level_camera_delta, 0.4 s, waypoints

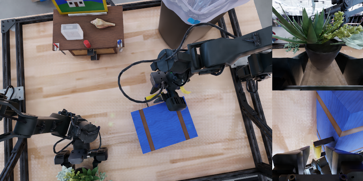R 67 601 86, -51 75 -42, 28 -32 -91, 33. L -183 664 -189, 7 21 -97, -100 -1 -7, 64. Camera 697, 0 98 18, 100 0 0

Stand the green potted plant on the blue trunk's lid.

R500500500500500500501 L500481500500500499492
